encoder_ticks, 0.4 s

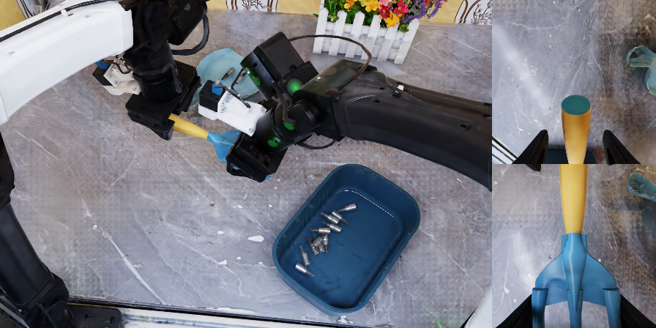R joints 47 103 76 -35 -12 -20, 273 40 127, 17 48 -86, 94 -33 0, 67. L joints -26 100 85 -69 0 -96, 311 157 149, 10 -4 -99, 94 -34 10, 55. Camera -118 -4 726, 52 5 -85, 9 -100 -1
2585,3219,2914,1652,1908,1815,67,1751,3187,3012,1269,2043,959,55

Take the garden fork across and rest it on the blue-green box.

2570,3121,2839,1661,1902,1806,27,1797,3123,3048,1170,2048,1001,56
